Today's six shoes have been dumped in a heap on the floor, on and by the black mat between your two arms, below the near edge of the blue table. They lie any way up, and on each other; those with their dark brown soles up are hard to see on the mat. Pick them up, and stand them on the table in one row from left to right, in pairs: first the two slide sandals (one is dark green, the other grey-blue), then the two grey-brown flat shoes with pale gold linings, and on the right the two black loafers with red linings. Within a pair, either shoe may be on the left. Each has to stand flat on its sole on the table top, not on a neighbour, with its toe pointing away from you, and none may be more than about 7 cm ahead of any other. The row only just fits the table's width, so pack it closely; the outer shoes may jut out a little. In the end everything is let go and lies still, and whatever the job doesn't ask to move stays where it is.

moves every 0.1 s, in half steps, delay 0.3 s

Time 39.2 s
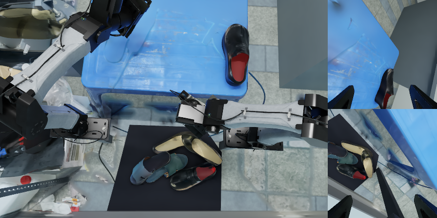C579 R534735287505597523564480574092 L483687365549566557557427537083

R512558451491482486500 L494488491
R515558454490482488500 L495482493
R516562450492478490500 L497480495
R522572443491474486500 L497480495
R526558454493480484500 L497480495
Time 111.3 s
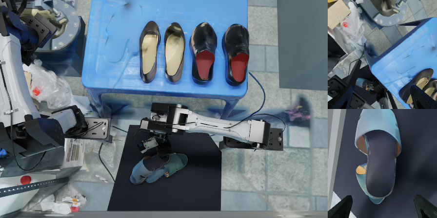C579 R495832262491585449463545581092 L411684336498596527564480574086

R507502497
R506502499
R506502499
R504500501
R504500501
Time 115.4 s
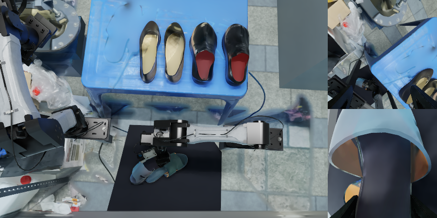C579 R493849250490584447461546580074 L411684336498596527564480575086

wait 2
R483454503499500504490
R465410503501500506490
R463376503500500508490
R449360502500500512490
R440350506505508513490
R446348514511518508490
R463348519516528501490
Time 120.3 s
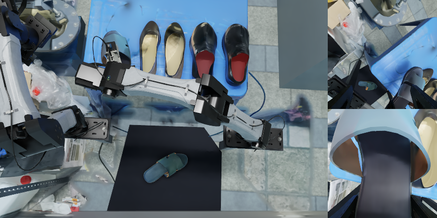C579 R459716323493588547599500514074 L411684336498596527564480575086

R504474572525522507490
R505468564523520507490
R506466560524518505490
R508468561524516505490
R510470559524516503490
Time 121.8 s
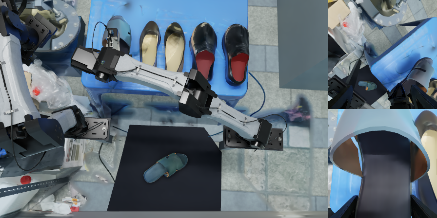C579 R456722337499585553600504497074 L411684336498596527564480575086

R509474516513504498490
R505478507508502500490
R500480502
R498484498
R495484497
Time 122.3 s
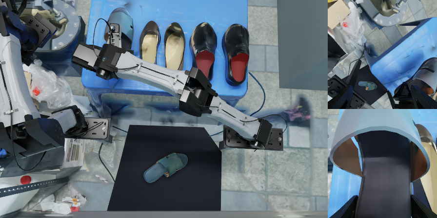C579 R458720341502581559600502494074 L411684336498596527564480575086

R495488497
R495488497
R495488497
R495488497
R496490497
R498496498
hold
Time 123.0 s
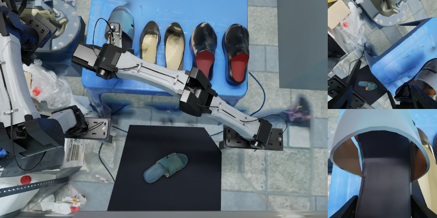C579 R458718342502580560600503493074 L411684336498596527564480575086

hold
hold
R500520498497500495490
R498540498496502489490
R496566497497502485490
R494606501498502481490
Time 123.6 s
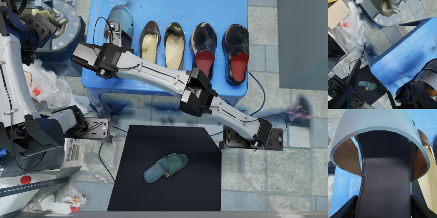C579 R458717342502580560600503493074 L411684336498596527564480575086

R503622496495502476490
R506618493495500476490
R503596495497500483490
R501584496498500487490
R507588495497500485490
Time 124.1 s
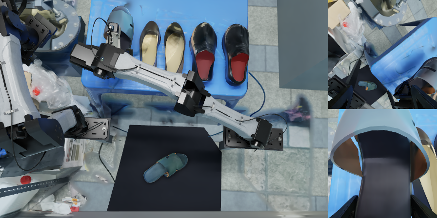C579 R458723342506580559600499492074 L411684336498596527564480575086

R514578493495500483490
R512564492497500485490
R509562494497500487490
R509568494497500487490
R509574494497500487490
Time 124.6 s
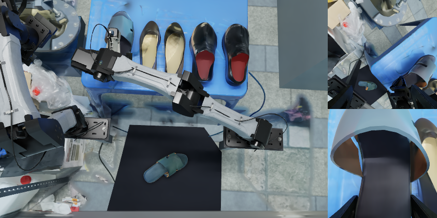C579 R457728342506580559600499491074 L411684336498596527564480575086

R514580493497500485490
R514570493497500485490
R514556493497500487490
R511544494498498489490
R512546492498498489490
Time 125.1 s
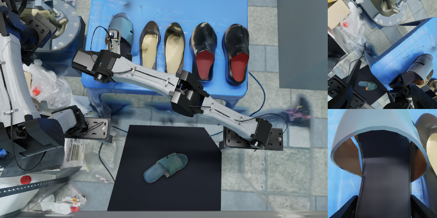C579 R456733342507580559600498491074 L411684336498596527564480575086

R514542493497498487490
R511526494498498489490
R505520495499498494490
R503518496
R502518498
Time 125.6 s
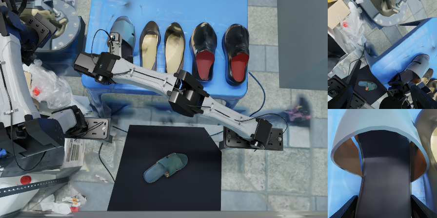C579 R458736342509581558599495491074 L411684336498596527564480575086

R507514497499500494490
R504510501
R502508502
R497508504
R500512502
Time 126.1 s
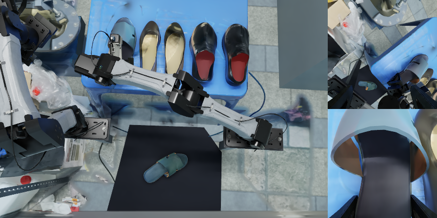C579 R458737341510581558599493492074 L411684336498596527564480575086

R500510500
R500508500
hold
hold
hold
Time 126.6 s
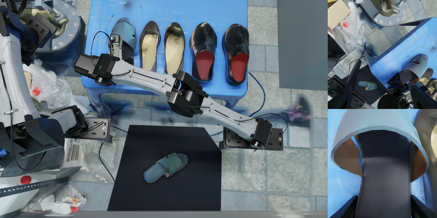C579 R458738341510580559599493492074 L411684336498596527564480575086

hold
hold
R500498500500500500520 L498500500500500500506
R502498500500500500520 L500500500500500500506
R500500500500500500517
R501508494
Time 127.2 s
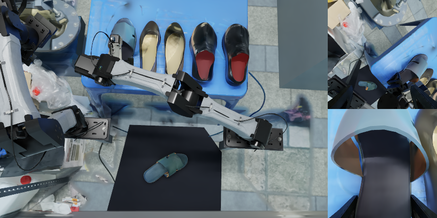C579 R458738342510580559599493492075 L411684336498596527564480575089

R500508492494498501500
R500508492494498501500
R516492503489500502500 L513524486493510505500
R530470514483502503500 L526546473488518508500
R525456515487500505500 L524550470488518508500
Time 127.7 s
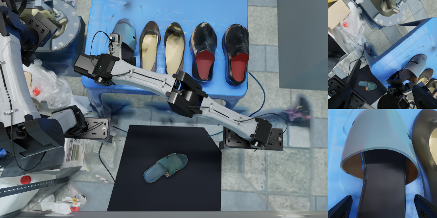C579 R458737343511579561599493491092 L411684336498596527564480575092

R535430530487504512500 L525552468490520510500
R548420536489504512500 L531554468491524513500
R550422537489506512500 L534556462491526513500
R556426538489506512500 L538558463491526514500
R560436535488506510500 L542560466491526514500
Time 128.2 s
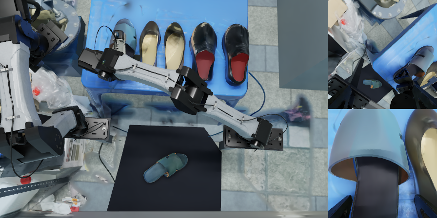C579 R463733344511583554599493491092 L418691332499597524573485567092

R565440532486504509500 L546564464491526514500
R545454521490502510500 L526548473494512511500
R547454522490504510500 L528546475496510511500
R552454523490504510500 L538550475498514512500
R566450528489508512500 L550560467496520511500
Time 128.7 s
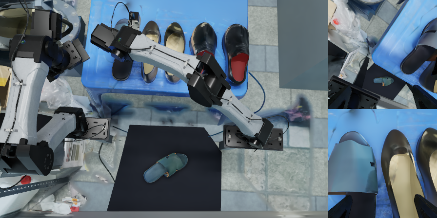C579 R475721352509587549599498485092 L429701325499598520587491549092

R552456523492506511500 L528546475496510511500
R552456523494510511500 L525546477496508511500
R557462520492512511500 L533552476497510514500
R571462525490516510500 L545564468495516515500
R561466521492514509500 L528552475495508513500
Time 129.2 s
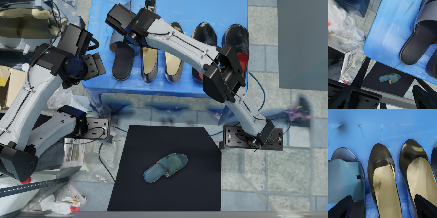C579 R485714358508589545598502480092 L439708320499598520594494534092

R563466521494518509500 L524550474498506512500
R568470518494520509500 L530552471502510513500
R579472524492526509500 L540560463501514515500
R563474519494524509500 L522548474500506512500
R559470520498524510500 L520546473502506511500
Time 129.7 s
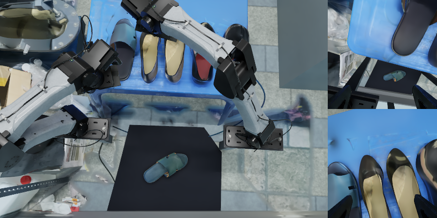C579 R497709363509591541595504470092 L450717314498598519598498517092

R557466520500526512500 L530548471504510511500
R570460526502530513500 L539556461504516511500
R557464522502526511500 L518546473504506511500
R550468516500522510500 L514544472504506511500
R542472513500520508500 L521550468506510509500
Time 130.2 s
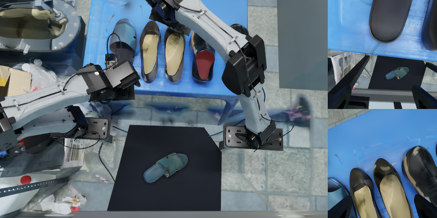C579 R509706369514591538589505456092 L462725307499598520600500502092

R547466520502522511500 L531558459506514509500
R537464518506520511500 L510546471504508511500
R520468512506514511500 L508548471506506511500
R508472502504508509500 L513552466507510507500
R504476499503504507500 L517562455506514509500
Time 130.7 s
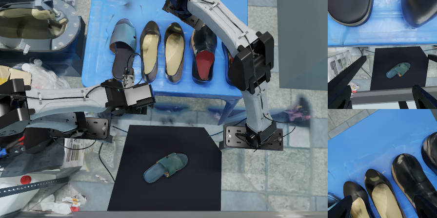C579 R519704373518592535583505445092 L471733299500598520599502490092

R504478499503504507500 L500550469506508509500
R505478497503504507500 L498552469506508509500
R505480497503504505500 L503556464507510507500
R505482495501504504500 L505566454509514508500
R505484495501504504500 L494552470508510510500
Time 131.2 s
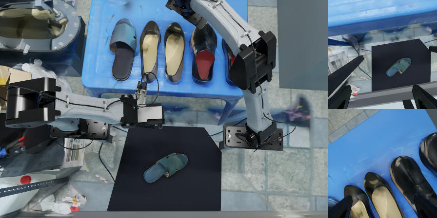C579 R520704373518592535582505443092 L478741290503598521598501479092

R505482495503504505500 L487554473508508510500
R505482497503504505500 L490560469509510506500
R505482497503504505500 L488570457509514508500
R505484497503504505500 L479556473510510510500
R505484497503504505500 L478556477511510508500
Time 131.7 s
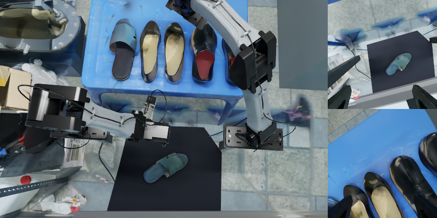C579 R520704373518592535582505443092 L484751279506598521594501467092

R505486497 L488558471509512504500
R504494499 L483570462511514506500
R502502498 L482552478511510506500
R502506500 L488550477510508502500
R502504500 L502554468509510498500
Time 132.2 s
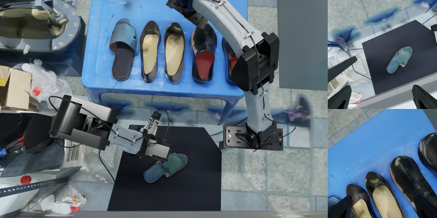C579 R520701372517592536581508442092 L483764269506598521589504455092

L498566459509516498500
L495550474508510500500
L495550476508510500500
L500556471509512498500
L495568462509516498500
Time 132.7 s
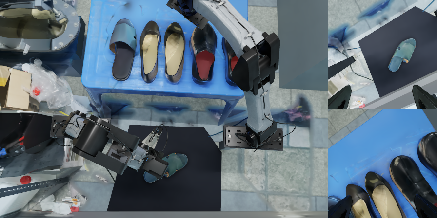C579 R521702372517592536581507442092 L482775260507597522584506446092

L492552478509510498500
L492552480509510498500
L495560476509512496500
L492572468509516496500
L489554483509512498500
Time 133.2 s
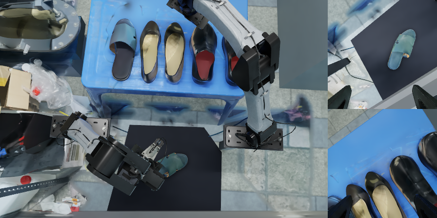C579 R521702372517592536581507442092 L482786251511597521578505437092

L491554486509512496500
L493562482507514493500
L491576476509518494500
L486558491511514498500
L489558494509514496500
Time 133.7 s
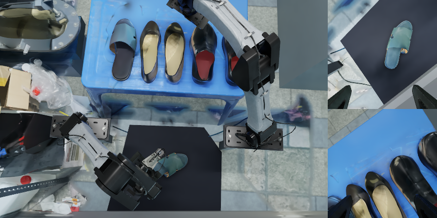C579 R521702372517592536581507442092 L483799242516597519570502429092

L496564489507516493500
L491578484509522494500
L486560497511518496500
L492562500511520494500
L498568498510520492500
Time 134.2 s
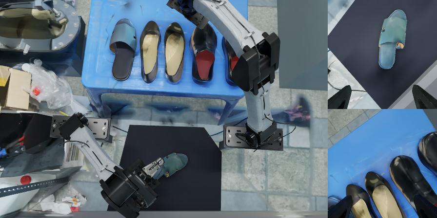C579 R521702372517592536581507442092 L482813235521596517563500422092

L497582495512524492500
L490558508513520497500
L498556518511514496500
L508556520509510496500
L510560522509510496500
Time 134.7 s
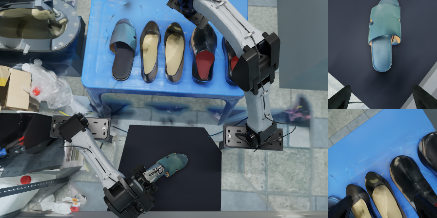C579 R521702372517592536581507442092 L481826230525596515552500415092

L502546531511508498500
L503538533511504498500
L508534532511502496500
L506532532509502496500
L501530535511502498500
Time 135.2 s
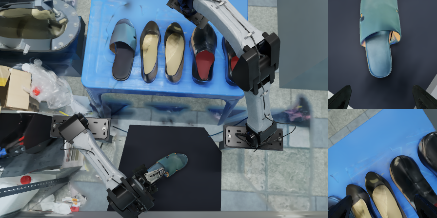C579 R521702372517592536581507442092 L483836229527595513548499412092

L501526537510500500500
L501524533511500498500
L500524533510500500500
L497526536510500500500
L494522538510500500500
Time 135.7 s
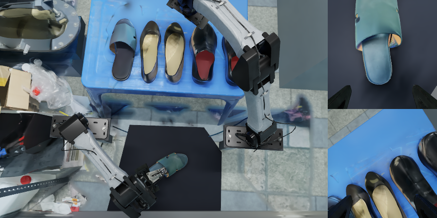C579 R521702372517592536581507442092 L485840229528595513547498412092

L490516537512500500500
L489512533510502500500
L492508531510500500500
L489508533510500500500
L489508533510500500500
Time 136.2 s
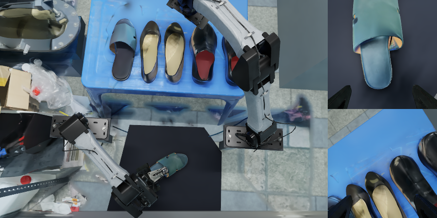C579 R521702372517592536581507442092 L486842230529595513547498412092

L490508529510500500500
L491506523506500501500
L495502513
L496500507
L495500505
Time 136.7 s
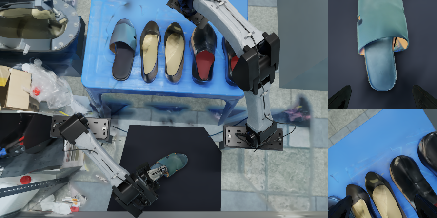C579 R521702372517592536581507442092 L485843233529594516547501412092

L495500503
L496500501
hold
hold
hold
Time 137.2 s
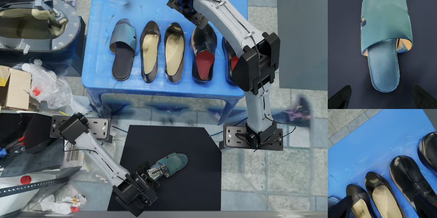C579 R521702372517592536581507442092 L485843234529594517547501412092

hold
L506512501
L513524505500502498500
L521538508499502496500
L529544506497502493500
L535544501497502493500
L535542497497502493500
L530526492497502495500
L526524495
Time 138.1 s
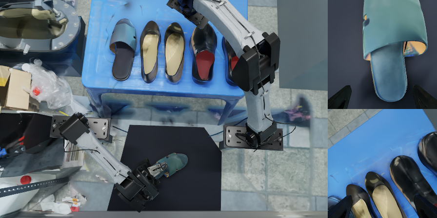C579 R521702372517592536581507442092 L486852237529594517547501412092

L526522493
L524524495
L519520496
L517518495
L518516493
